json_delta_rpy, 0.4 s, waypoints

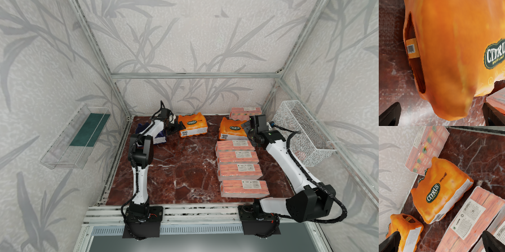R 370 -294 251, 68 -20 -70, -69 -48 -54, 91. L 514 128 93, 35 -54 -77, -3 -82 57, 90. Camera -116 57 901, 64 0 -77, -1 -100 -1

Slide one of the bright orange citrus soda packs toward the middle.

{"right": {"position": {"x": 11.3, "y": 19.2, "z": 17.5}, "rotation": {"roll": 4.3, "pitch": -5.4, "yaw": 5.1}, "grip": 1.00}, "left": {"position": {"x": 4.2, "y": -2.0, "z": 11.8}, "rotation": {"roll": 0.0, "pitch": -1.5, "yaw": -0.5}}}
